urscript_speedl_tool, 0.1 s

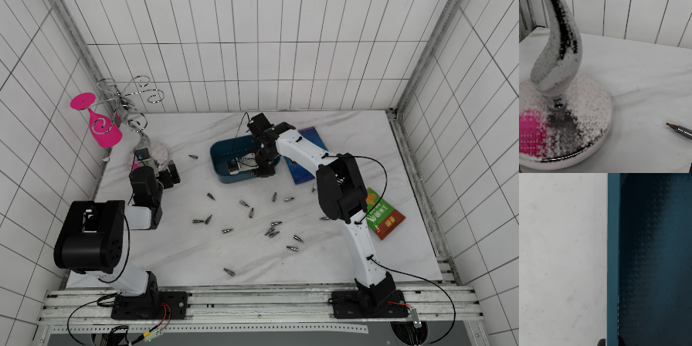R -27 853 585, -37 93 9, -27 -20 94, 3. L -339 805 579, -17 32 93, 98 -8 20, 92. Camera 909, 0 82 57, 100 1 0

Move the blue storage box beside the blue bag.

speedl(in_tool([0.003, 0.001, -0.004, 0.00, 0.00, 0.00]), a=5) # right
rq_move(255) # right
speedl(in_tool([0.000, 0.000, 0.000, 0.00, 0.00, 0.00]), a=5) # left
rq_move(12) # left
